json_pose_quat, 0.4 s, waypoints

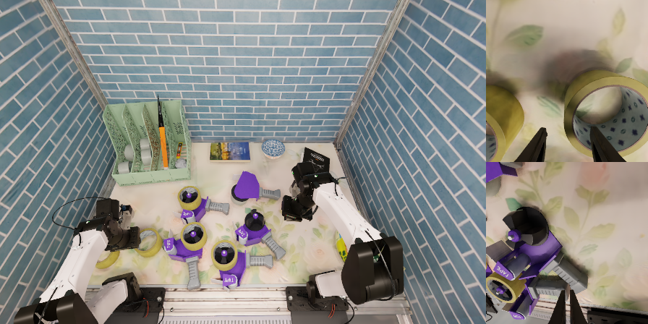R 234 -219 131, 3 26 -97, -17 -95 -26, 5. L 173 343 64, 22 3 -98, 14 -99 0, 44. Camera -124 -48 880, 64 -1 -77, -1 -100 1
{"right": {"position": [0.234, -0.219, 0.131], "rotation": [0.132, -0.988, 0.085, -0.006], "gripper": 0.005}, "left": {"position": [0.173, 0.343, 0.064], "rotation": [0.006, -0.991, -0.071, -0.110], "gripper": 0.044}}

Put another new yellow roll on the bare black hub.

{"right": {"position": [0.235, -0.219, 0.131], "rotation": [0.130, -0.988, 0.085, -0.004], "gripper": 0.004}, "left": {"position": [0.179, 0.344, 0.040], "rotation": [0.008, -0.990, -0.070, -0.119], "gripper": 0.045}}
